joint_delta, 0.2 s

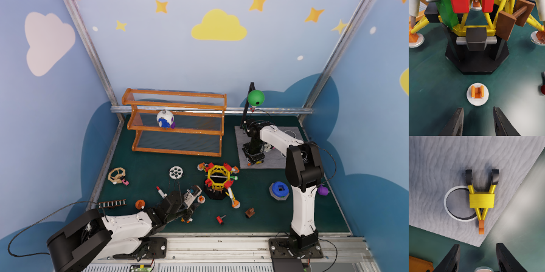R joints 18 121 96 -63 1 84, 391 -181 57, 2 -1 -100, -92 -40 -2, 42. L joints -50 64 5 23 0 0, 178 95 45, 53 -62 -59, -76 -65 -1, 37. Camera -138 74 882, 64 -2 -77, 0 -100 2

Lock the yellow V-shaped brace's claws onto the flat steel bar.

R504508478529505499499 L500500500500500500501
